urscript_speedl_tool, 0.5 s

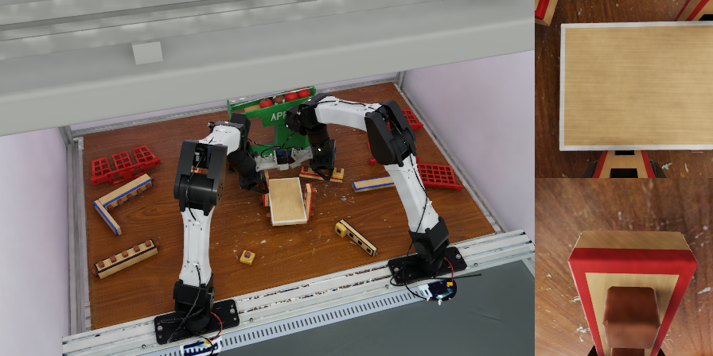R 193 1115 1033, 26 96 -4, 17 0 99, 31. L 6 1090 959, 51 86 5, 10 0 -100, 31. Camera 1164, 1 74 67, 100 -1 0

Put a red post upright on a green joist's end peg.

speedl(in_tool([-0.063, 0.009, -0.018, 0.03, 0.06, 0.11]), a=5) # right
rq_move(255) # right
speedl(in_tool([0.000, 0.000, 0.000, 0.00, 0.00, 0.00]), a=5) # left
rq_move(84) # left
